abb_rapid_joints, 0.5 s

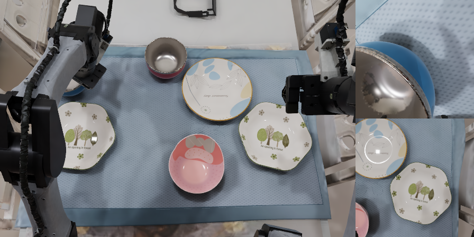R joints -12 76 98 -84 -7 -12, 274 -267 310, 48 2 -88, 3 -100 0, 93. L joints -6 118 93 -56 -18 25, 435 233 79, 20 30 -93, -46 -81 -36, 44. Camera -1 0 850, 38 -3 -92, -1 -100 3
T_ROB_R: MoveAbsJ [-11.7,76.1,97.6,-83.7,-6.7,-12.1], vmax, fine, tool0;
T_ROB_R: g_MoveTo 93.2;
T_ROB_L: MoveAbsJ [-6.5,118.0,93.4,-55.6,-18.4,24.8], vmax, fine, tool0;
T_ROB_L: g_MoveTo 43.8;

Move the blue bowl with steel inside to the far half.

T_ROB_L: MoveAbsJ [-6.0,120.4,92.8,-54.5,-17.5,25.5], vmax, fine, tool0;
T_ROB_L: g_MoveTo 43.5;
